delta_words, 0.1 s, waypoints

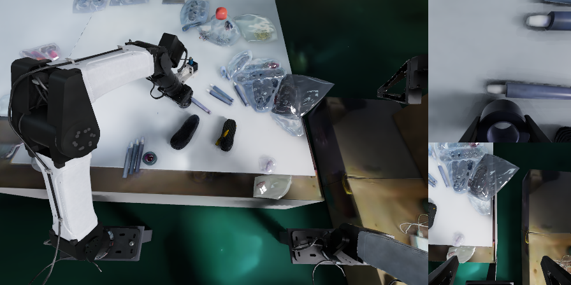R 353 250 216, 0 89 46, 100 1 -2, 95. L -120 525 420, 16 96 23, 80 0 -59, 48. Camera 554, -1 91 42, 100 1 0

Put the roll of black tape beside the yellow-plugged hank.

L right 12 up 57 near 1 tipaway 1 ccw 1 tipright 1 close 43
